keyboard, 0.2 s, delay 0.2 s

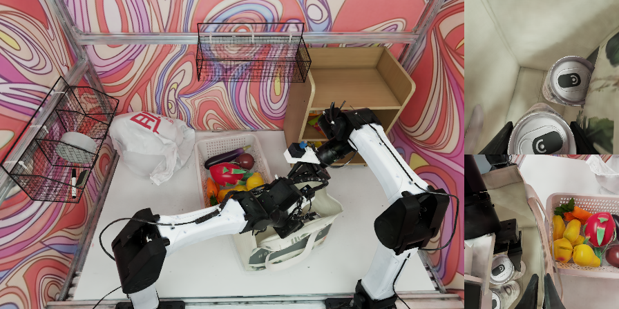R 167 613 430, -72 67 -17, -24 -1 97, 5. L 170 715 351, 55 78 29, 50 -3 -87, 57. Camera 872, -1 76 65, 100 1 0

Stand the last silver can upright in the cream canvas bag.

R> a1 x5 L> f1 x12
